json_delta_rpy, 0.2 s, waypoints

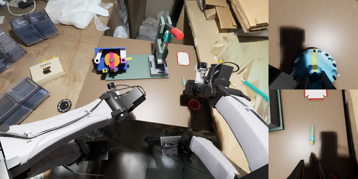R 271 -299 75, 55 -8 -83, -16 -99 -1, 28. L 190 64 45, 35 8 -93, 34 -94 5, 22. Camera 32 10 599, 41 -4 -91, -6 -100 1

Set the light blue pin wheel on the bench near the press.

{"right": {"position": {"x": 0.8, "y": 0.2, "z": 0.7}, "rotation": {"roll": -0.3, "pitch": -0.2, "yaw": 0.0}, "grip": 0.32}, "left": {"position": {"x": 1.4, "y": 2.9, "z": -8.8}, "rotation": {"roll": 2.0, "pitch": -0.7, "yaw": -0.5}, "grip": 0.00}}
